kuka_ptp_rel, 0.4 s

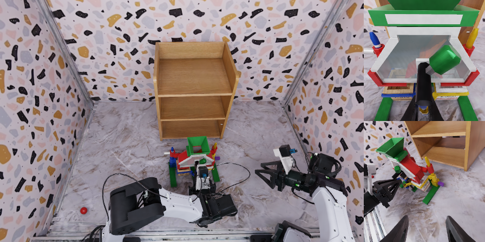R joints -24 52 37 -47 -66 -40, 220 -244 190, 55 73 -40, 65 -68 -34, 49. L joints -77 110 61 -14 -71 -65, 241 -15 111, 96 11 -25, 11 -99 -1, 12. Camera -127 69 883, 64 -3 -77, -2 -100 2

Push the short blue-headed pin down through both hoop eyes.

R: PTP_REL {A1 0.00, A2 0.00, A3 0.00, A4 0.00, A5 0.08, A6 -0.06}
R: GRIP(49.9)
L: PTP_REL {A1 0.28, A2 0.13, A3 -1.54, A4 4.49, A5 -0.09, A6 2.77}
L: GRIP(0.0)
